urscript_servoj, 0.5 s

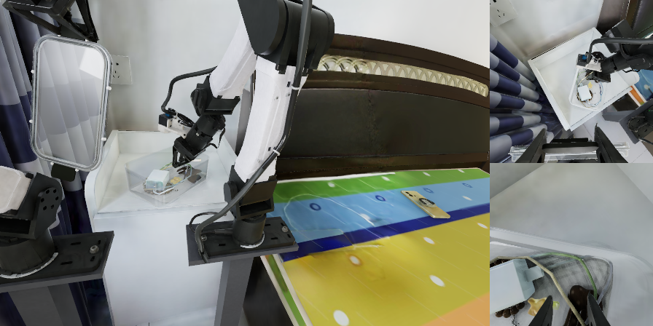R joints 12 83 37 -19 -21 -38, 281 -53 128, 31 45 -84, 83 -56 1, 31. L joints -15 47 85 -84 11 11, 150 109 429, 62 -36 -70, -50 -87 0, 45. Camera -320 -37 440, 84 -30 -45, -27 -95 14
servoj([0.2176, 1.4552, 0.6533, -0.3308, -0.3680, -0.6677]) # right
rq_move(170) # right
servoj([-0.2684, 0.8275, 1.4915, -1.4657, 0.1888, 0.1854]) # left
rq_move(130) # left

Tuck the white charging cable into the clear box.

servoj([0.2020, 1.4225, 0.6807, -0.3956, -0.3750, -0.6828]) # right
rq_move(166) # right
rq_move(180) # left
